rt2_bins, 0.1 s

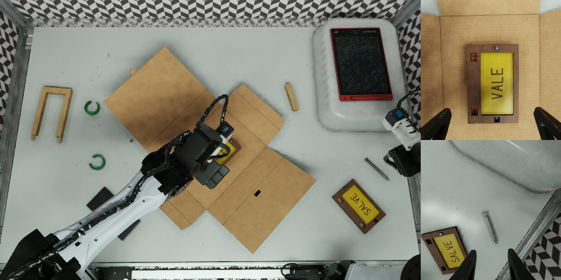R 300 -459 105, 16 4 -99, 43 -90 3, 35. L 309 4 76, 31 -31 -90, -71 -71 0, 91. Camera 155 7 851, 25 -1 -97, -1 -100 1

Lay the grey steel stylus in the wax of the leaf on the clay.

0 124 124 126 129 125 137 174 128 128 128 128 128 128 0
